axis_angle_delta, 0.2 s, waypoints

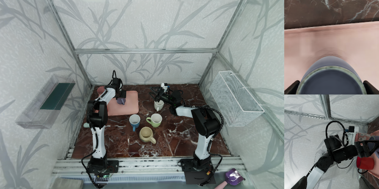R 443 -21 245, 48 87 12, 16 4 -99, 66. L 541 241 81, 50 -3 -87, -4 -100 1, 81. Camera -128 51 889, 64 -1 -77, -2 -100 0

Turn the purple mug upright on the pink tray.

right position: 0.0 0.0 0.0; rotation: -0.35 0.91 -0.20 0.1; gripper: 6.6
left position: -0.5 -1.4 5.0; rotation: -0.93 -0.36 0.09 8.7; gripper: 3.9
